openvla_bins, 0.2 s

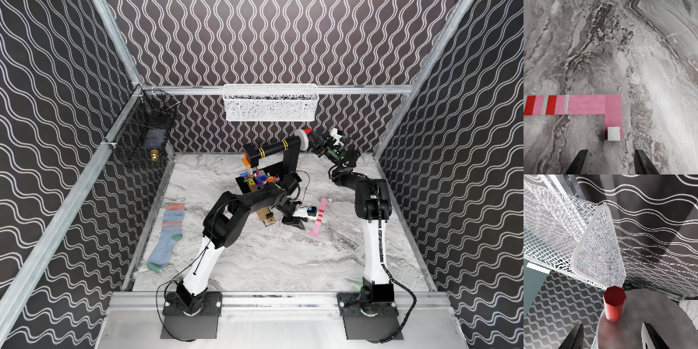R 232 -171 975, -72 -69 11, -16 31 94, 45. L 176 207 915, 66 65 37, -39 72 -57, 36. Camera 900, 0 -63 -78

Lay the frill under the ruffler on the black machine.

128 128 128 128 128 128 120 134 125 129 128 137 121 98
